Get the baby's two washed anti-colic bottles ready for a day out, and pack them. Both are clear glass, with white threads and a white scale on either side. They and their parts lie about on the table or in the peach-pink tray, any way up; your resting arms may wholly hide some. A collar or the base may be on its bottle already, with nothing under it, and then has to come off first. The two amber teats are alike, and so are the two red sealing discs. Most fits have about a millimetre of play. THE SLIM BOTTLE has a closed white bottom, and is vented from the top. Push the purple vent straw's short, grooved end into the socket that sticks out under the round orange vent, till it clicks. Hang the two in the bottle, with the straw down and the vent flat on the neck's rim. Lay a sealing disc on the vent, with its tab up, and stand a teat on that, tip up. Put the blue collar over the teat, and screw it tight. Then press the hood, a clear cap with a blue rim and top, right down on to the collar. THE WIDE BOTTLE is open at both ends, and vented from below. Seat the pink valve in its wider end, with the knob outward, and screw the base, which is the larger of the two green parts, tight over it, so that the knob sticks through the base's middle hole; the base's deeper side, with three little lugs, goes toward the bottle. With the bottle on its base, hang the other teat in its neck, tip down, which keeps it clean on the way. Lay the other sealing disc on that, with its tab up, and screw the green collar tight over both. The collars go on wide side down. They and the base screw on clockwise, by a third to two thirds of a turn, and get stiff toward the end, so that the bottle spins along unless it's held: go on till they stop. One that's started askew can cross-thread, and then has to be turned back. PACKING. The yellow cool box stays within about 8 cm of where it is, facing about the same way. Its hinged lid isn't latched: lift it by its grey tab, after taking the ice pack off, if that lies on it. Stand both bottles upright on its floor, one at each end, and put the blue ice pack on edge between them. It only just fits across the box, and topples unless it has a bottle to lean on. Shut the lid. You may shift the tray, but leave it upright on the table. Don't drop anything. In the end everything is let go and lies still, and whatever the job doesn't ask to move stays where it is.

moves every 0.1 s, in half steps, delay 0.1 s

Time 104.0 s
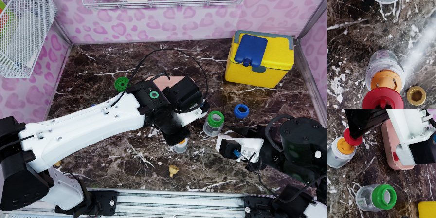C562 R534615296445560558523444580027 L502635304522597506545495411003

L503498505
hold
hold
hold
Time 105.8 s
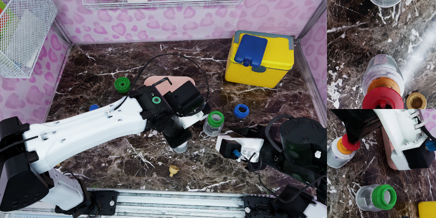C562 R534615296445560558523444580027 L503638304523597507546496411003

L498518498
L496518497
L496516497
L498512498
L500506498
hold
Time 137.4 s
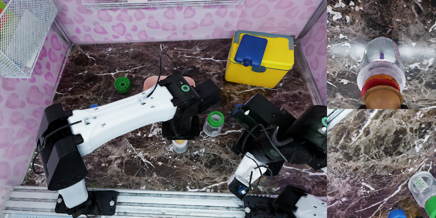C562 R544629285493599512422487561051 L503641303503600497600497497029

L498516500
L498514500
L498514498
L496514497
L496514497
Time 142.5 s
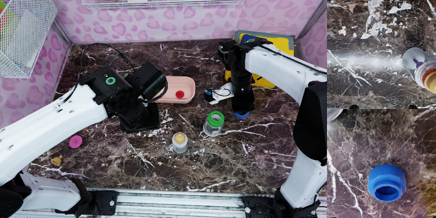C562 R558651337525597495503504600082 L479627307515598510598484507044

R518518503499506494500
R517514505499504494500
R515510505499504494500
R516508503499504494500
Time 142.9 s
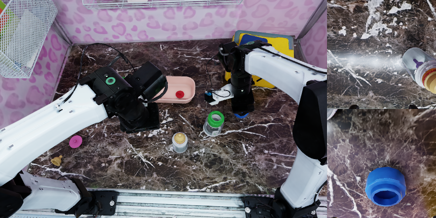C562 R558653337525597495504504600082 L479627307515598510598484507044

R516506501499504494500
R516506501499504494500
R512506500499504496500
R508504499
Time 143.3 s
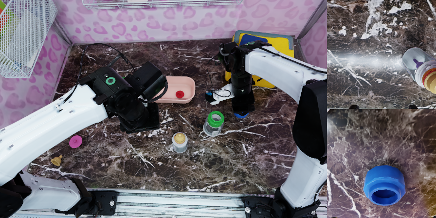C562 R560653337526596495505504600082 L478627307515598510598484507044

R504502499
hold
hold
hold
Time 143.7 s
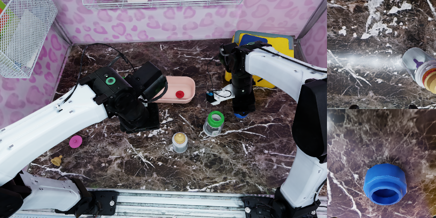C562 R560654337528596495506504600082 L478627307515598510598484507044

hold
R508516501500490500500
R514534500500480500500
R518542503500478500500
R515536510504478501500
R507526519506484503500
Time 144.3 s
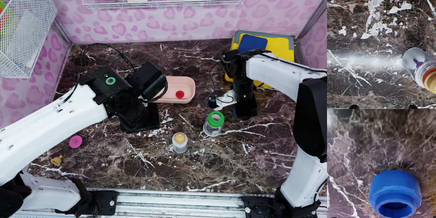C562 R563660335528596493501507600082 L478627307515598510598484507044

R503522519506488503500
R501520516506490501500
R502522511502492500500
R501520506502494500500
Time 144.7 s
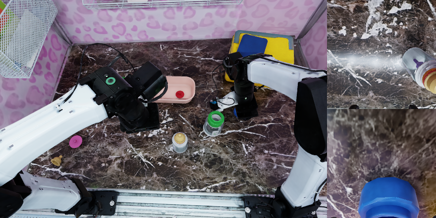C562 R564663337528596496497505600082 L478627307515598510598484507044

R503518507
R503516507
R503516507
R501514506
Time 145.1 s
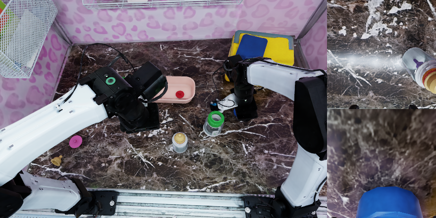C562 R565666337528596497496504600082 L478627307515598510598484507044

R501512504
R501508504
R499506504
R499504504
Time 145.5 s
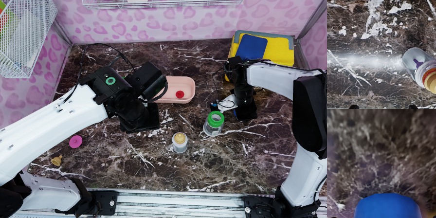C562 R565668337528596498496504600082 L478627307515598510598484507044

hold
hold
R500502500498496500460
R500500500498496500460
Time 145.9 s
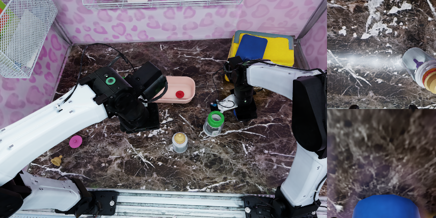C562 R565668337528596498496504600073 L478627307515598510598484507044

R500500500498496500460
R500500500500498500460
R500500500500500500460
R498500500500500500460
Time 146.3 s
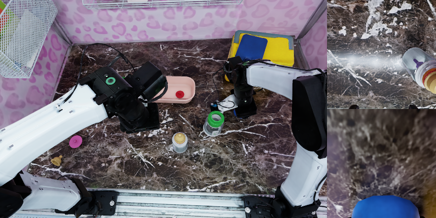C562 R565668337528596498494504600054 L478627307515598510598484507044

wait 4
R500474500 L477500519500492500500
R500450500 L453500537500484500500
R500444500 L451500539500484500500
R500420502 L455496537502488500500
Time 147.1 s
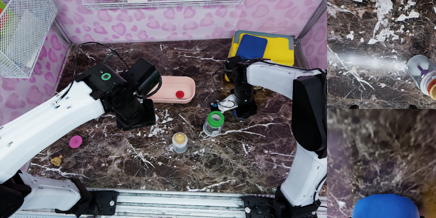C562 R565667337528596497494505600054 L474628311514598511598485515044

R500400500 L458496534502490500500
R500392500 L460496534502492500500
R497386493 L465496529502492500500
R497386481 L478496521
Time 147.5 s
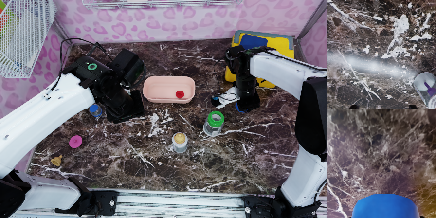C562 R565656339528596498494504600054 L466628317512599512596485524044

R498396475 L486496514502500500500
R486402459 L492496509
R471408443500504500490 L499496506
R470426445 L504496503
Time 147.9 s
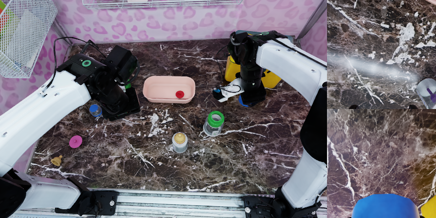C562 R564644337528596497494505600054 L463628319511599513596486526044

R465442440502506500490 L504496503
R460456433504510501490 L504496503
R456466424502510502490 L504496503
R449472415502510502490 L504496503
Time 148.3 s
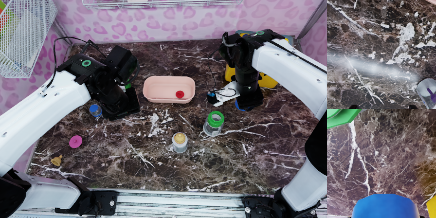C562 R557638330529596497494505600054 L463628319511599513596486525044

R451476415502512502490 L504496503
R449480413502514502490 L504496503
R466480436502514502490 L504496503
R468482436501514504490 L502496502
